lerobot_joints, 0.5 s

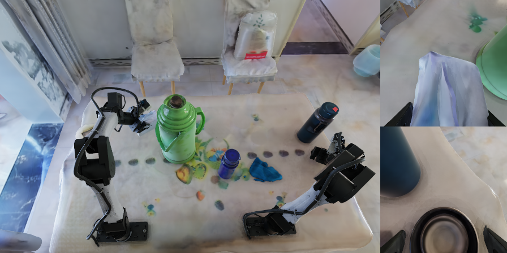R joints -55 109 56 1 -19 -23, 303 -632 32, 61 -29 -74, -43 -90 0, 91. L joints 4 115 88 -37 38 54, 475 230 115, 39 -58 -72, -85 -53 -3, 72. Camera -122 46 970, 54 -3 -84, -4 -100 1
{"right_j1.pos": -54.9, "right_j2.pos": 108.6, "right_j3.pos": 56.0, "right_j4.pos": 0.9, "right_j5.pos": -18.9, "right_j6.pos": -22.5, "right_grip.pos": 99, "left_j1.pos": 3.8, "left_j2.pos": 115.3, "left_j3.pos": 88.0, "left_j4.pos": -37.4, "left_j5.pos": 37.7, "left_j6.pos": 53.9, "left_grip.pos": 79}

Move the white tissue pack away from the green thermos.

{"right_j1.pos": -54.9, "right_j2.pos": 110.0, "right_j3.pos": 55.8, "right_j4.pos": 1.7, "right_j5.pos": -19.1, "right_j6.pos": -22.4, "right_grip.pos": 100, "left_j1.pos": 1.0, "left_j2.pos": 82.3, "left_j3.pos": 48.2, "left_j4.pos": -16.5, "left_j5.pos": 16.2, "left_j6.pos": 17.9, "left_grip.pos": 58}
